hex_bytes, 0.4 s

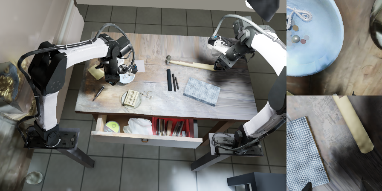R 351 751 542, -23 96 18, 66 1 76, 50. L -137 831 502, -4 100 -4, 16 -3 -99, 33. Camera 886, 1 89 45, 100 -1 0

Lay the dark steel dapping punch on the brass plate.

80080080080080080074D62787D8377EF80A34FA6E
